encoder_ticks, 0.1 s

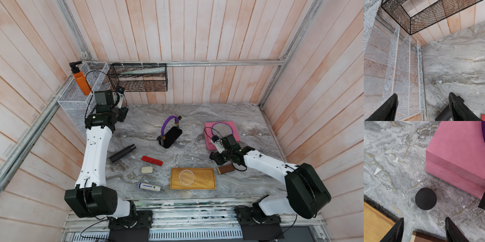R joints 27 81 42 -21 -2 -3, 293 -149 71, 43 26 -87, 50 -86 -1, 54. L joints 5 84 93 -44 -9 27, 419 369 347, 79 23 -57, -7 -89 -46, 67. Camera -115 59 895, 63 -1 -78, -3 -100 -1
2355,2973,2530,1814,2031,2018,54,2110,3000,3103,1548,1949,2360,67

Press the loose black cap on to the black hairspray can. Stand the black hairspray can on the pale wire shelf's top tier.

2355,2973,2530,1814,2031,2018,54,2103,2970,3029,1557,1942,2430,67
